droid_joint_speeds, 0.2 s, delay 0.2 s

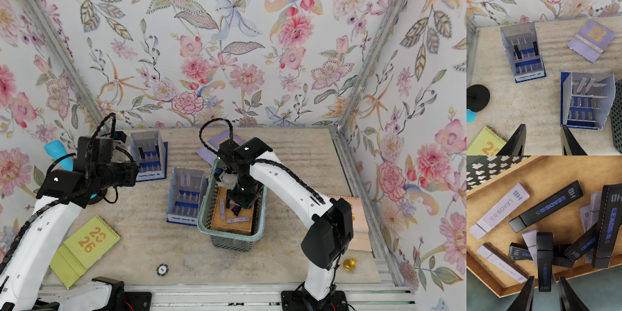R joints 40 103 103 -90 0 -17, 250 -98 187, 0 -1 -100, 84 -55 0, 25. L joints -11 68 78 -57 -4 -4, 314 252 285, 69 -6 -72, -10 -100 0, 35. Camera -123 -61 884, 63 0 -78, 0 -100 -1

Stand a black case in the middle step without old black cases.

[0.00, -0.02, -0.04, 0.03, 0.00, 0.04, 0.93, 0.02, 0.04, 0.00, 0.07, 0.20, 0.11, 0.63]
